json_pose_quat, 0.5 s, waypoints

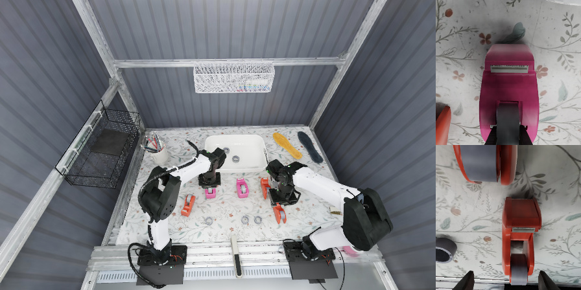R 178 -207 78, -13 -1 -99, 8 -100 0, 56. L 282 107 62, 0 1 -100, 2 -100 -1, 18. Camera -121 66 886, 63 0 -77, -2 -100 -1
{"right": {"position": [0.178, -0.207, 0.078], "rotation": [0.001, 0.997, 0.038, -0.064], "gripper": 0.056}, "left": {"position": [0.282, 0.107, 0.062], "rotation": [0.005, -1.000, -0.011, 0.001], "gripper": 0.018}}

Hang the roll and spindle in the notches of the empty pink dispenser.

{"right": {"position": [0.177, -0.207, 0.078], "rotation": [-0.002, 0.997, 0.038, -0.062], "gripper": 0.053}, "left": {"position": [0.282, 0.107, 0.060], "rotation": [0.002, -1.000, -0.004, 0.002], "gripper": 0.000}}
